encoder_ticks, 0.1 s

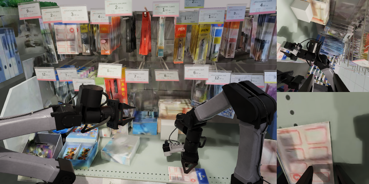R joints 32 96 51 -44 -8 -53, 207 -145 16, -8 12 -99, 99 -8 -9, 41. L joints -57 36 36 -13 -7 -107, 181 85 285, 64 -73 -24, 34 -1 94, 35. Camera -484 -8 642, 92 9 -38, 10 -99 0
2417,3140,2627,1545,1960,1449,41,1401,2458,2455,1899,1969,833,35

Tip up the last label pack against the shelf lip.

2434,3129,2595,1524,1957,1472,41,1405,2467,2456,1897,1972,833,36
